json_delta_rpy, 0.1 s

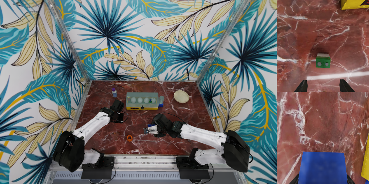R 203 -62 82, 36 38 -85, 89 13 43, 56. L 273 199 88, 35 -3 -94, -8 -100 0, 45. Camera -106 55 889, 62 -1 -78, 0 -100 1

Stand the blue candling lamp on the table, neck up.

{"right": {"position": {"x": -1.0, "y": 3.0, "z": 0.3}, "rotation": {"roll": -3.0, "pitch": -0.6, "yaw": 2.7}, "grip": 0.17}, "left": {"grip": 0.47}}
